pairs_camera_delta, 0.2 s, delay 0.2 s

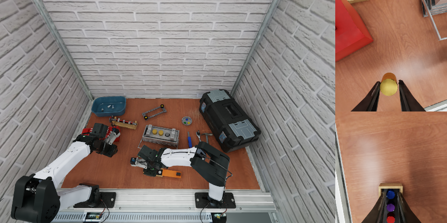R -118 333 837, -39 54 75, 14 -77 63, 24. L -316 225 845, 13 39 91, 91 33 -27, 30. Camera 886, 1 -64 -77

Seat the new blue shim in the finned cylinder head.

R: position x=+2 y=+6 z=+4 rotation rx=-0.6 ry=+1.1 rz=-0.9 grip=-1 | L: position x=+0 y=+0 z=+0 grip=-11
